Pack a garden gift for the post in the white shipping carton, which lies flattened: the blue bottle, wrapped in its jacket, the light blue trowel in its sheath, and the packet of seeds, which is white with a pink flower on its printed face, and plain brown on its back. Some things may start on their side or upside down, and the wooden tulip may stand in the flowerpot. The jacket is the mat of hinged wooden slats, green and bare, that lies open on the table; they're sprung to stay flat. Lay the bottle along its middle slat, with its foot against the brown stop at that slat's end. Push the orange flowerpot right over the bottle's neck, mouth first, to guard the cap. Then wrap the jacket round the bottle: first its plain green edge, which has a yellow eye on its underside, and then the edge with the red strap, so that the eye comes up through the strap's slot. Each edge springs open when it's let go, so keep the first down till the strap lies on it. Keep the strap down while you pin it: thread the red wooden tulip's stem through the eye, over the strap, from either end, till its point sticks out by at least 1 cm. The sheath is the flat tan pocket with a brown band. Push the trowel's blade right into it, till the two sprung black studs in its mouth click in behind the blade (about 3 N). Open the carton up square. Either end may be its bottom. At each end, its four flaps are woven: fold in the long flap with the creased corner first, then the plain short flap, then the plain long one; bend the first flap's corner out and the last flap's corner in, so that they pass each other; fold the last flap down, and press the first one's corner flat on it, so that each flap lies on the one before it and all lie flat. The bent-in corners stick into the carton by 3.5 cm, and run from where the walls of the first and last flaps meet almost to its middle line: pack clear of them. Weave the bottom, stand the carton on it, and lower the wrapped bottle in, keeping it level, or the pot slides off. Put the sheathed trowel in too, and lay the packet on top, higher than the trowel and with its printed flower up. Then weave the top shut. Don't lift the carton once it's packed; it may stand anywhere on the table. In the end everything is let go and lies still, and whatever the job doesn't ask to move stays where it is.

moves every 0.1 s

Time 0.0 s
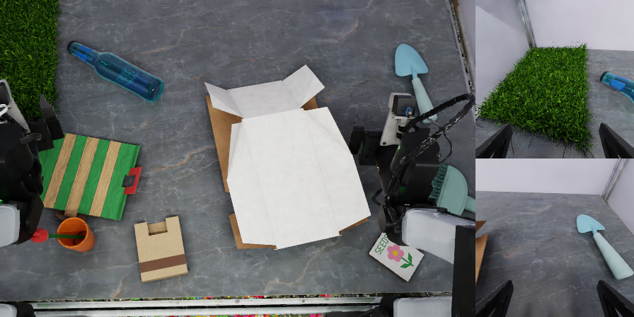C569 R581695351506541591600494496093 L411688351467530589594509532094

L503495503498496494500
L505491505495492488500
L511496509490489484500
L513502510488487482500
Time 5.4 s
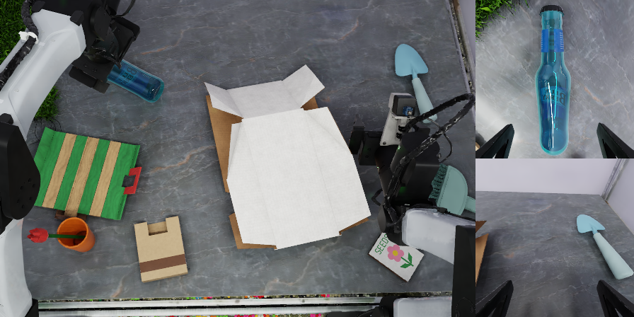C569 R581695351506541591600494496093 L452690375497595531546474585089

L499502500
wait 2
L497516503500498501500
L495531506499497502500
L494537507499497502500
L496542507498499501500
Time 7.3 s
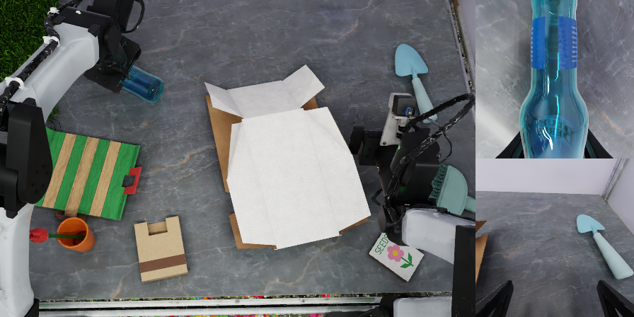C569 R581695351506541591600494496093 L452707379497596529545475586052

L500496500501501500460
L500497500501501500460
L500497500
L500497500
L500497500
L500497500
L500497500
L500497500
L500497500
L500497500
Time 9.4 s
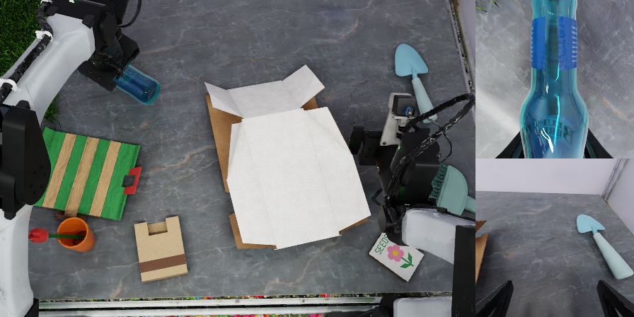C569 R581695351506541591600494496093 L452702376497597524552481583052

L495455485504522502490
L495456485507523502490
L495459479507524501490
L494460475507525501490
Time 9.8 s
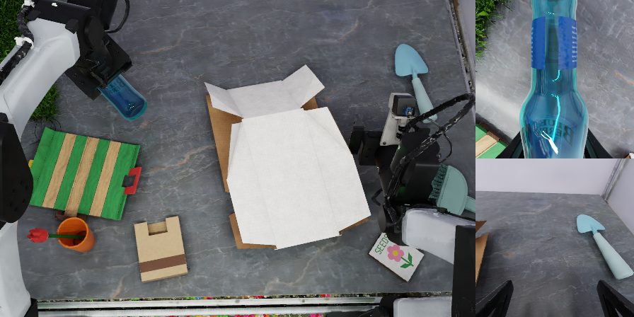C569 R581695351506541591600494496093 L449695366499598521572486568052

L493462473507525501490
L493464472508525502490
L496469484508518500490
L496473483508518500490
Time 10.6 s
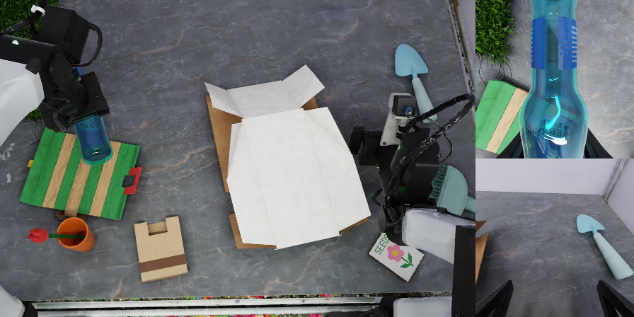C569 R581695351506541591600494496093 L444689346502598519593491536052

L495483479504515501490
L494485475503517501490
L494487473502520501490
L495490476504523501490
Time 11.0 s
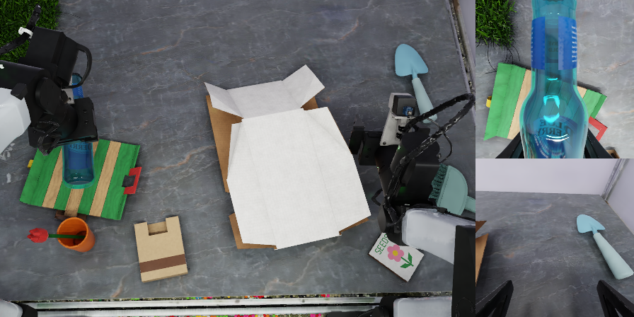C569 R581695351506541591600494496093 L441689334502599516599495516052

L496492483505524501490
L499496490505525502490
L500499497505525502490
L502505503505519501490
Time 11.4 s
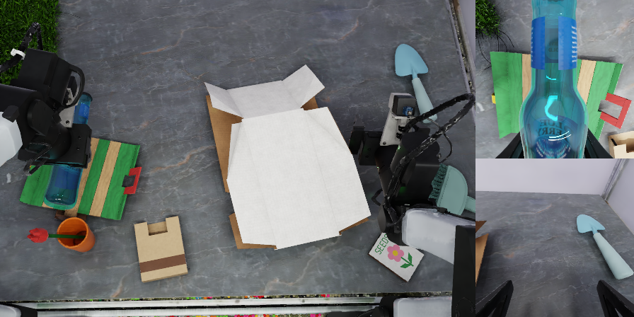C569 R581695351506541591600494496093 L439691327502599514600499495052

L502507507504513500490
L503507510504507500490
L503505512504504499490
L503506513504502499490
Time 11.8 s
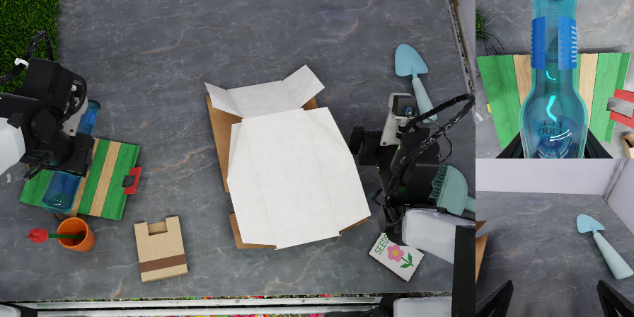C569 R581695351506541591600494496093 L439696326502599513598500483052

L503507511502501500490
L502506510
L503498510503500499490
L503490510504499498490
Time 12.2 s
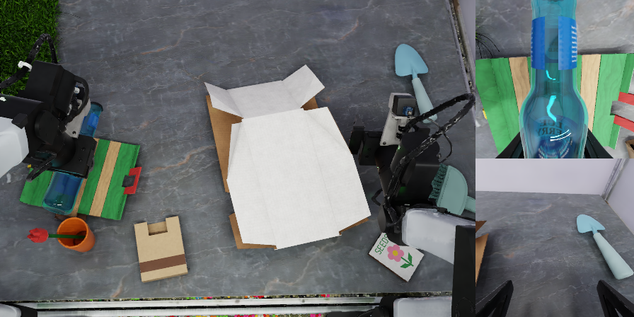C569 R581695351506541591600494496093 L439698326502599513598500481052

L503489510504498498490
L503489510504498498490
L503489510504498498490
L503489510504498498490
L503489510504498498490
L503489510504498499490
L503489510504499499490
L503490509504499499490
L502492508503498499490
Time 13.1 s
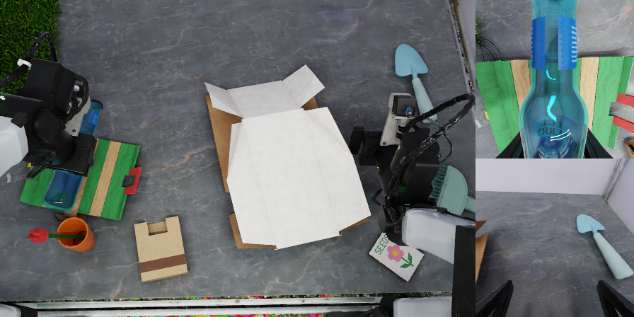C569 R581695351506541591600494496093 L439697327502599514598500481052

L502492507503498499490
L502492507503498499490
L502492507503498499490
L502492507503498499490
L502492507503498499490
L501493507503499499490
L501495504
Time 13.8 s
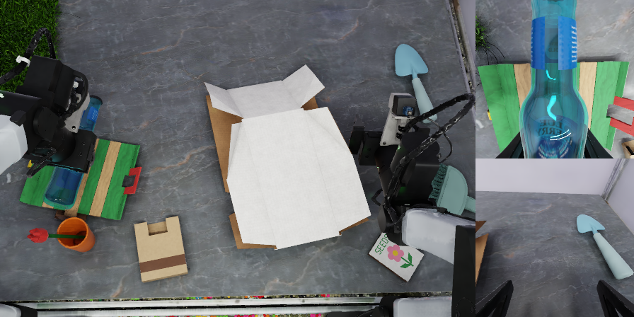C569 R581695351506541591600494496093 L439696328503599515598500482052

L500497502
L501498501
L500498501
L501498501
L500498501
L501498501
L500498501
L501498501
L500498501
L501498501
L501506501
L502513501
L502518501
L501522499
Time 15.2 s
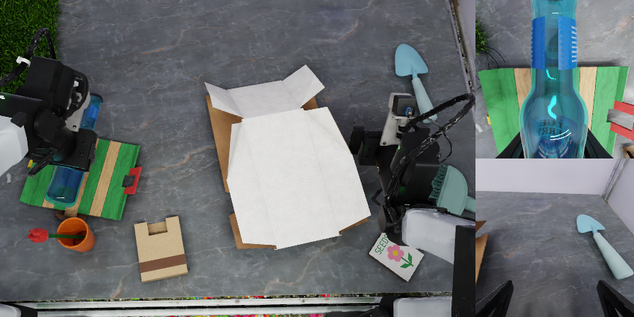C569 R581695351506541591600494496093 L439697329503598518599500483052

L501522496
L501521497
L501521497
L501519497
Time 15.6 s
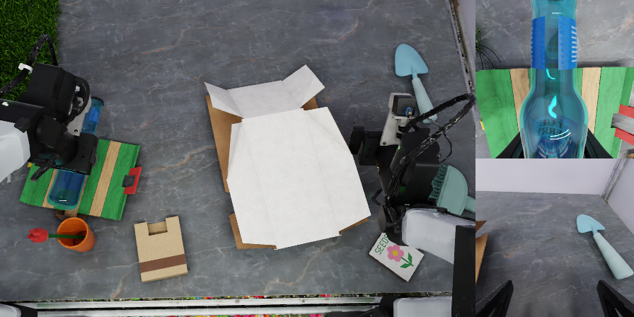C569 R581695351506541591600494496093 L439700329503598519599500483052

L500518494
L500517491
L499516489497500500490
L500513491
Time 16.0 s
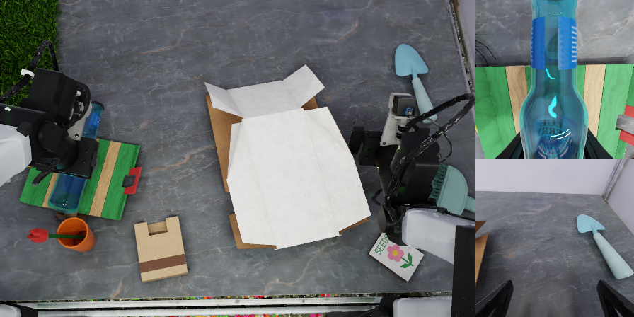C569 R581695351506541591600494496093 L439702328503598518599500483052

L500510494
L500508496
L500508496
L500508496
L500508496
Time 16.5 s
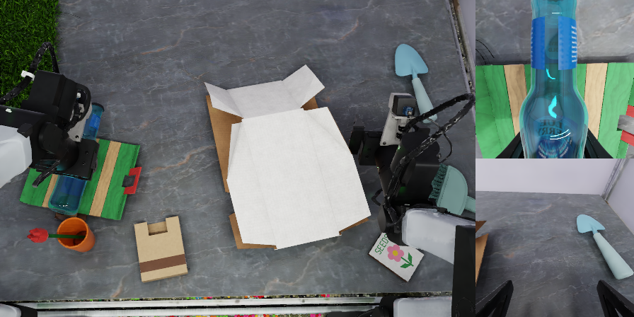C569 R581695351506541591600494496093 L439703327503598518599500483052

L500507496
L500506497
L500506497
L500506496
L500506496
L500506496
L500506497
L500506497
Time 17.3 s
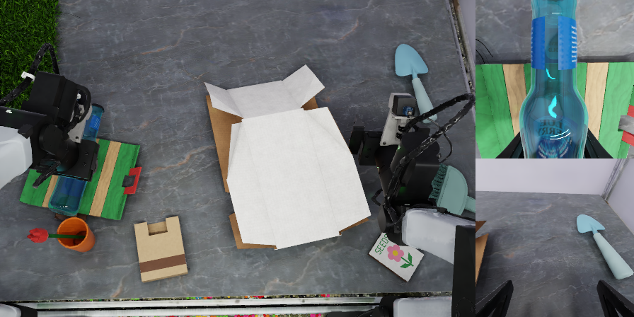C569 R581695351506541591600494496093 L439703327503598517599500483052

L500505497
L500504498
L500504497
L500504497
L500504497
L500504498
L500504498
L500504498
L500504498
L500503498
L500503498
L500503499
L500503499
L500503499
L500503499
L500503499
L500503499
L500503498
L500502499
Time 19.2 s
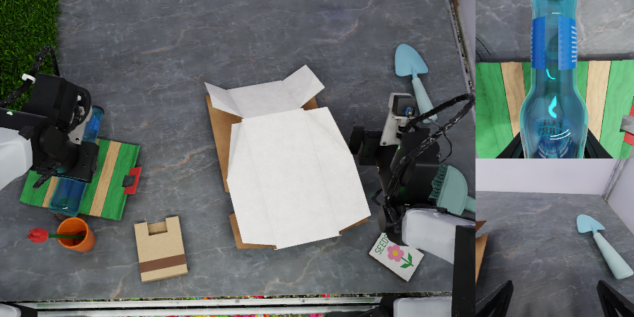C569 R581695351506541591600494496093 L439704327503598517599500483052

hold
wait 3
R500485501 L500501499499500500520
R500470502501500500500 L500501499499500500520
R500463503 L500501499499500500518
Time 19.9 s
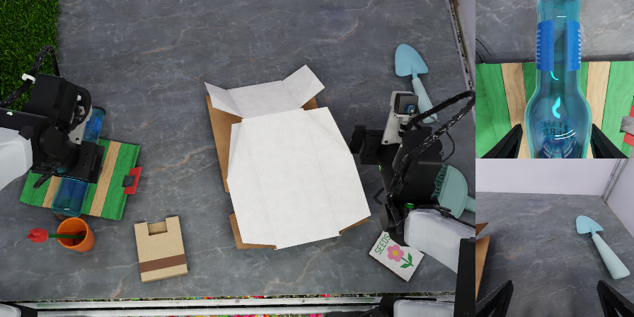C569 R581690351506540591600494496093 L439704327503598518599500483071

R499464503503497500500 L500486498500500500500
R497478499500493500500 L500472497
R495487495497490500500 L499460496501500500500
R487483493499484501494 L499454492
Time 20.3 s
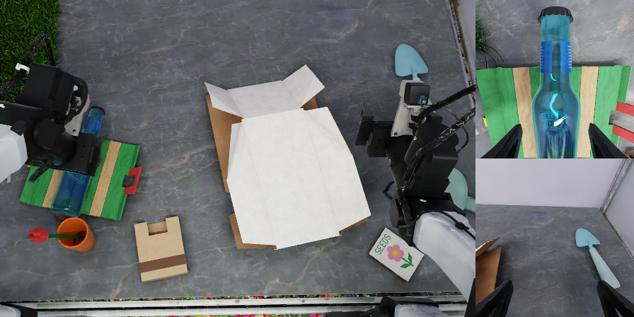C569 R581683351503538592600495499093 L439698329503598520599500483071

R478477492502479501494 L497456485
R465483486502476501493 L486468480493497500505
R457491482501475502500 L476479477490494500505
R457497480500477502500 L471488477488492499500
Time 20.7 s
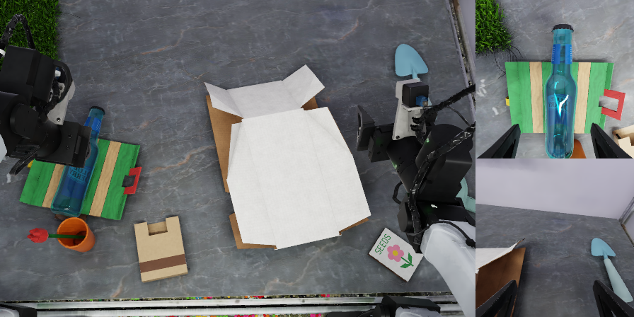C569 R575677348486535593599497517085 L437686328504597522599499486076

R454502477499478502500 L467489477489493500500
R453504475498479503500 L468486478491495499500
R452501475499480504500 L467484479492497499500
R466501481499486503500 L477487482494499499500
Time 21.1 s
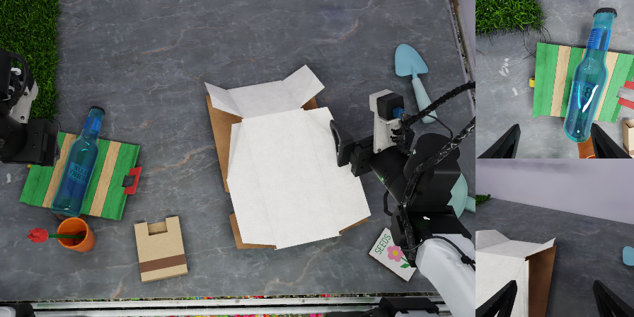C569 R560676342464533587592499538084 L424682324501599515600499498076

R466497483501488502492 L476489482492499499500
R465493484503490501492 L473491481490499499500
R463491484505490501500 L469492481489498498500
R464492484504491502500 L467493481488496500500
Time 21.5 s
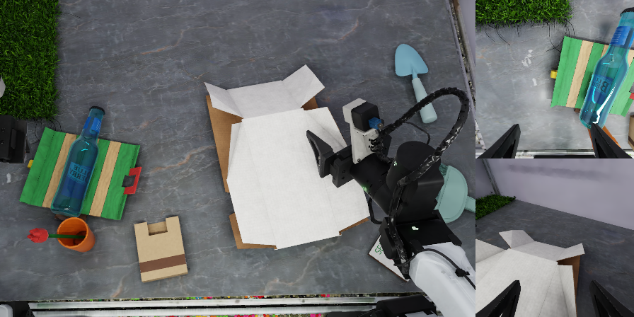C569 R547673336452530582586499551077 L414678322500599512600499504076

R464494484503491502500 L469495480486496500500
R462494483503490503500 L469493479486495502500
R474494488503494503500 L478495481488497501500
R474495490503495502494 L490501484491499500500
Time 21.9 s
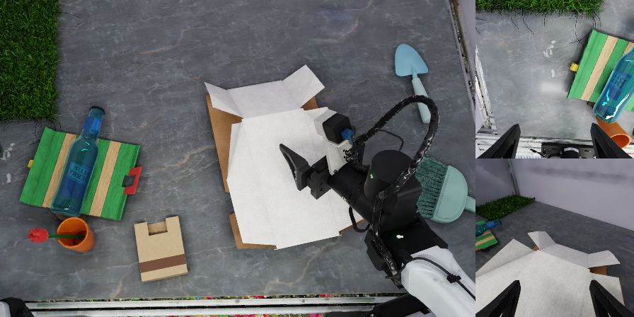C569 R536673331442529577580500560076 L405675320499600505599501511076

R470496491502494502494 L501506488493501499500
R461497488502491502500 L505508491495501498500
R473498493501494502500 L504508492495501498500
R473492494503495503500 L503508491495501498500
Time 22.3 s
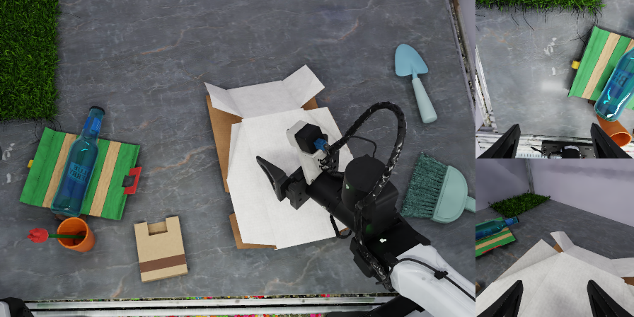C569 R525675327435530570573500568072 L405675319499600504599501511076

R469484494506495504500 L502507492495501499500
R459481491507492505500 L502507492495501499500
R468480495506494505500 L502507492495501499500
R469479496506495506494 L502507492495501499500
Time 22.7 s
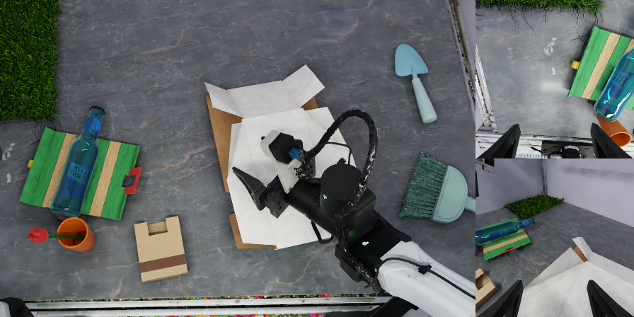C569 R515674323428528564567500575070 L405675319499600504599501511076

R466481493506494506494 L502507491495501499500
R458484488505492505500 L502506493496501499500
R469485492505495505500 L502505494496501499500
R469483493505495506500 L502503495497501499500
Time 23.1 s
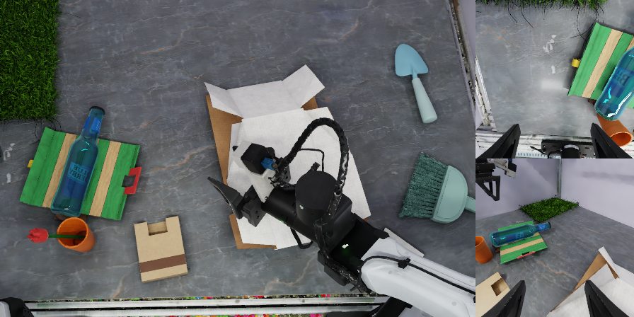C569 R504674318422526557559500580066 L405676319499600503599501511076

R466483492505494506500 L501503495497501499500
R457485488505491506500 L501503495497501499500
R468485492505494505500 L501503495497501499500
R469485491505493506494 L501503495497501499500
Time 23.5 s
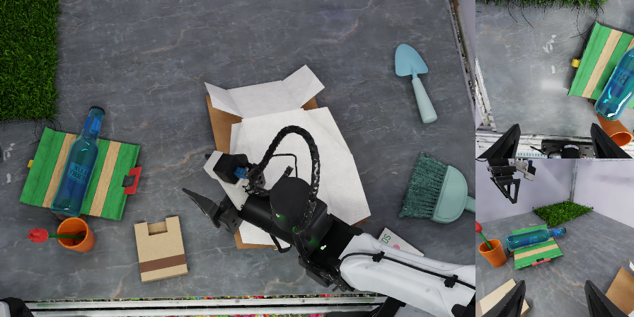C569 R493674313417524550552499586065 L405676319499600503599501511076

R466485489505492506494 L501503495497501499500
R458486484506489506500 L501503495497501499500
R464487486505490505500 L501503496
R465486486506489505500 L501502497
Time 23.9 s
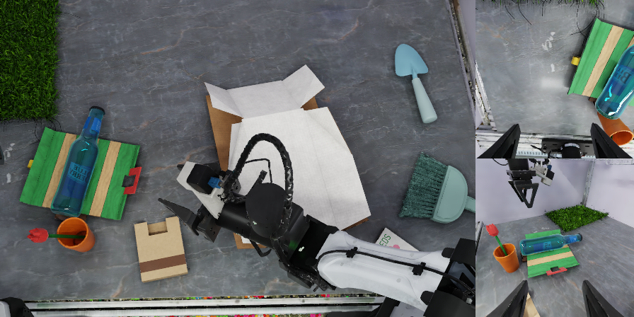C569 R483674309412521543543499590061 L406677318499600501600500510076

R462487484506488505500 L501501498
R456489480506486505500
R465491482505488505500
R465490483505487505494
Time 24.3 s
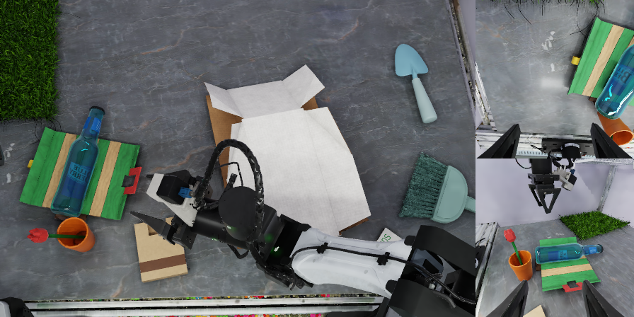C569 R472674304407519533533497594060 L406677318500600501600500510076

R463490483506486505494
R455491480506484506500
R467493483505488505500
R468495481505486504500
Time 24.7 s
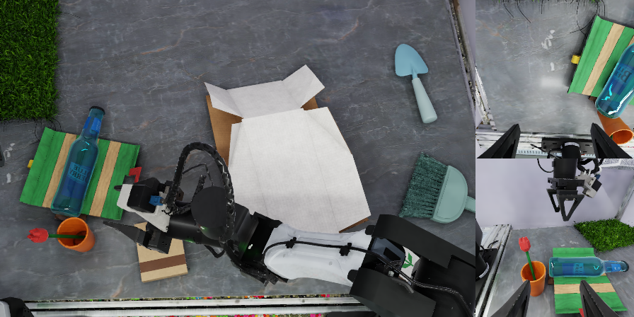C569 R461674300404516521521496598055 L406677317500600500600500510076

R469494482505485505500
R465494482506484505500
R474496484505487504500
R478498487505486504500
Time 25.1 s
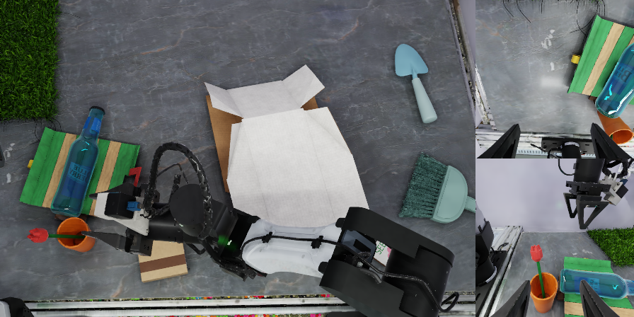C569 R452674296401513510509493599055 L406677317500600500600500510076

R480498490505486504500
R479499493505486504500
R484500493504488503500
R488500494505487504500
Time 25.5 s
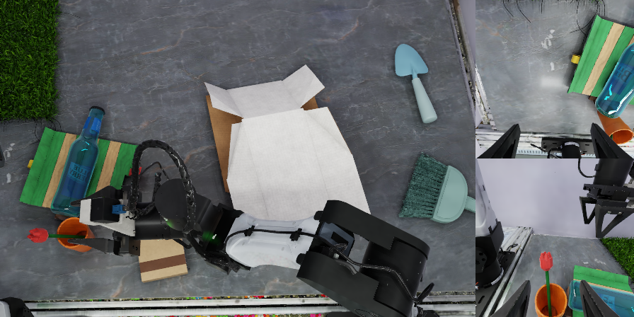C569 R446675293401511497496491600055 L406677317500600500600500510076

R490501495505487504500
R491502496505486504500
R492503496505486503500
R496501494503490502500
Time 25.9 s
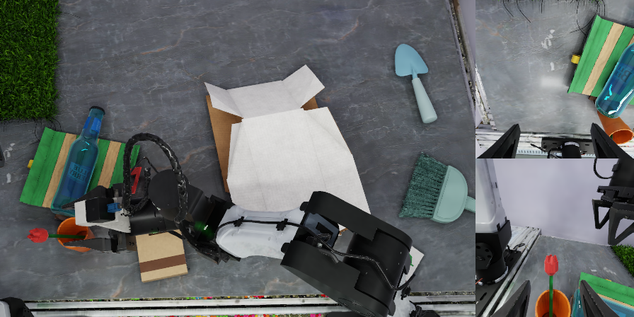C569 R444676292401509486485488598055 L406677317500600500600500510076

R499501494501494500500
R501501495500497499500
R500502497
R500502497
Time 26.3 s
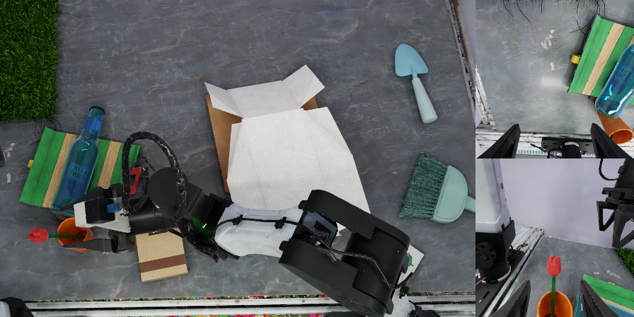C569 R444676292402509484483488598055 L406677317500600500600500510076

R500501498
R501502498
R500501498
R500501498
R500501498
R501501499
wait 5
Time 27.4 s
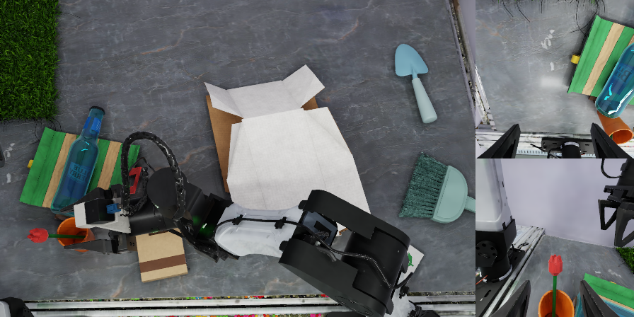C569 R444677291402510483482489598055 L406677317500600500600500510076

hold
hold
hold
hold
R489508499497501495500
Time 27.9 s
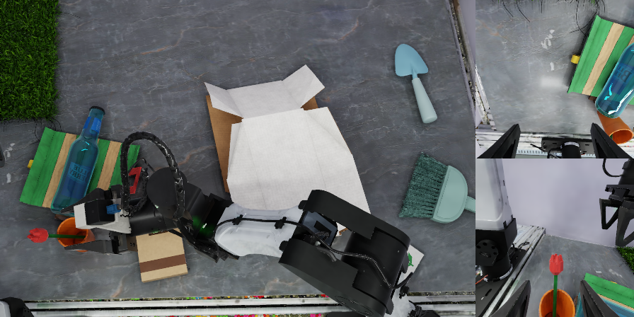C569 R444677291402510483481489598055 L406677317500600500600500510076

R481516499494502490500
R480517501494503489500
R478522498495502490500
R480528498495502491500
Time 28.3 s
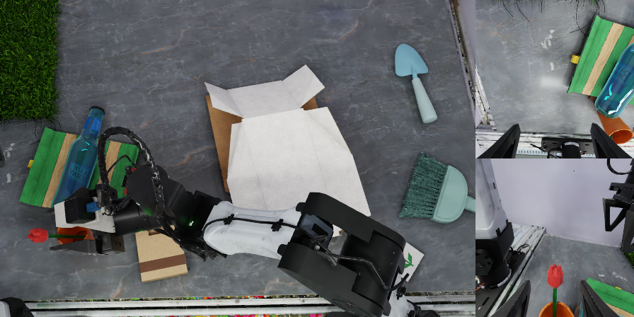C569 R438676291403515482481491598055 L406677317500600500600500510076

R481527499495502492500
R483522499496503494500
R484516499497503496500
R485514500498502497500
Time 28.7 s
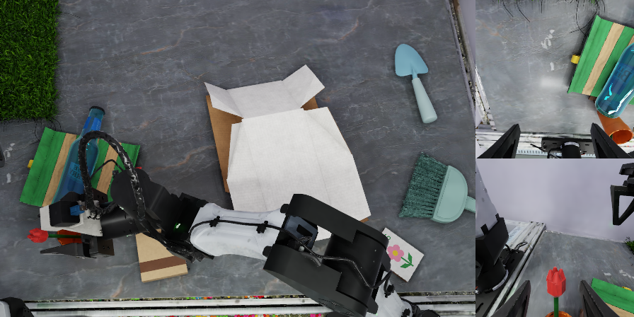C569 R434680290403518483481494598055 L406677317500600500600500510076

R487514500498502498500
R494510501498501499500
R499505502499500500500
R499503501499500501494
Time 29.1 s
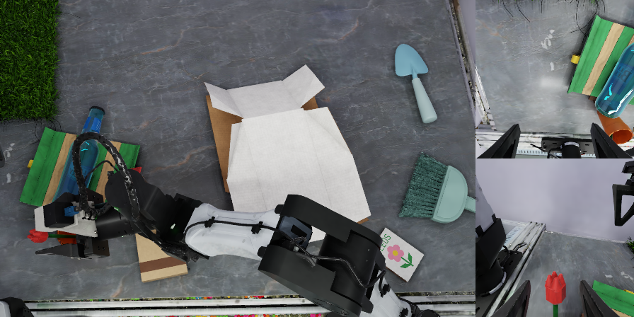C569 R433680290403518483481494598054 L406677317500600500600500510076

R499504501499500500494
R499504500499500500488
R499504500499500500488
R499504500499500500488
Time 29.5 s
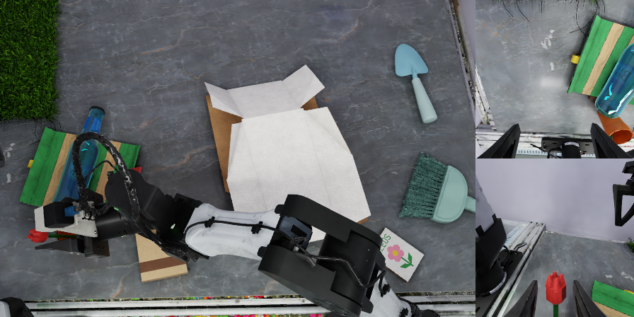C569 R433680290403518483481494598039 L406677317500600500600500510076

R499504500499500500488
R499504500499500500488
R499504500499500500488
R499504501499500500488
